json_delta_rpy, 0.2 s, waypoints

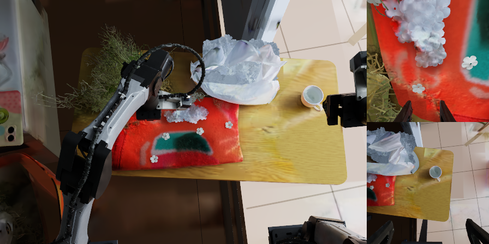R 277 -351 314, 48 2 -87, 2 -100 -1, 93. L 383 91 64, 2 0 -100, -100 4 -2, 36. Camera 4 30 1124, 31 -2 -95, -8 -100 0

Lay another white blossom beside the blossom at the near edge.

{"right": {"position": {"x": -0.1, "y": 0.0, "z": 0.0}}, "left": {"position": {"x": 12.9, "y": 5.1, "z": -18.3}, "rotation": {"roll": 0.9, "pitch": 1.9, "yaw": -0.2}}}
